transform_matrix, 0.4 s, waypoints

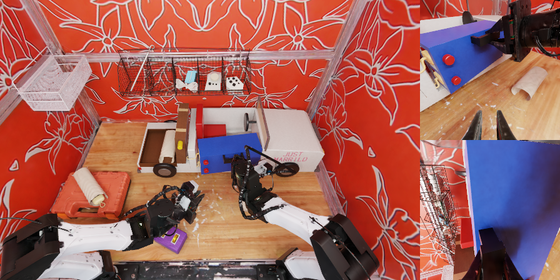R 365 -150 179, 95 12 -29, -29 -4 -96, 21. L 225 -10 159, 70 -67 -26, -69 -72 0, 17. Camera -127 -54 874, 65 1 -76, 0 -100 -1
right matrix: 0.123 -0.286 0.950 0.365 -0.992 -0.040 0.117 -0.150 0.004 -0.957 -0.289 0.179; gripper: 0.021
left matrix: 0.186 -0.694 0.696 0.225 -0.186 -0.720 -0.669 -0.010 0.965 -0.005 -0.263 0.159; gripper: 0.017

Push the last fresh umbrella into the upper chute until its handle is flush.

right matrix: 0.018 -0.272 0.962 0.374 -1.000 -0.010 0.016 -0.149 0.005 -0.962 -0.272 0.188; gripper: 0.000
left matrix: 0.196 -0.701 0.686 0.222 -0.202 -0.713 -0.671 -0.009 0.960 -0.007 -0.281 0.152; gripper: 0.016
